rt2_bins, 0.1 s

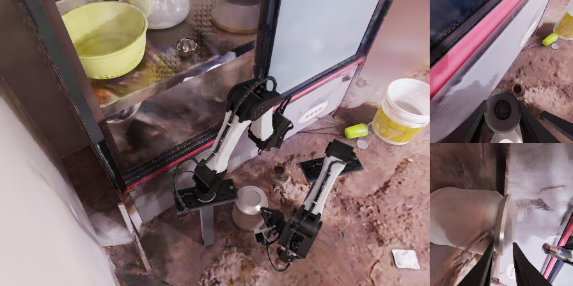R 12 -17 158, 88 42 -24, 21 12 97, 30. L 234 -101 392, 60 -39 -70, -60 -80 -7, 48. Camera -484 321 1423, 57 -15 -81, -25 -97 0

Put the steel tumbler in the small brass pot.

0 128 128 128 128 128 128 174 127 127 120 129 129 122 141
